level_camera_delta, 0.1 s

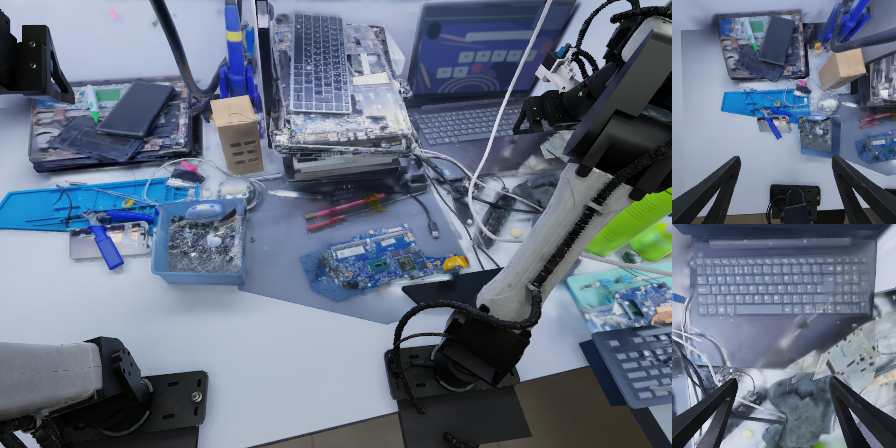R 448 430 556, -10 91 40, 98 1 21, 94. L -326 240 315, -7 89 45, 99 0 15, 94. Camera 551, 6 82 57, 100 -7 0

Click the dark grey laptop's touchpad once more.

R499499501501500501501 L500500500
